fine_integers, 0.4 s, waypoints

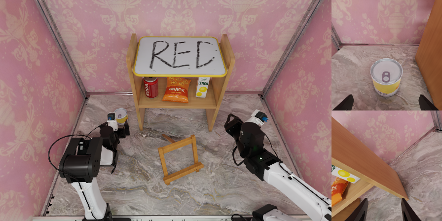R 364 -230 237, 96 -4 -27, -21 -74 -64, 49. L 464 315 85, 97 2 -23, 2 -100 0, 91. Camera -113 62 882, 63 0 -77, 0 -100 0
36428,-22968,23745,-20599,8328,-15915,4918,46350,31462,8547,-24545,-298,-19429,9087

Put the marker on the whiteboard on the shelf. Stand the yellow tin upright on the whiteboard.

35333,-34877,12499,-25006,4094,-17235,4956,46358,31473,8553,-24561,-307,-19432,9182
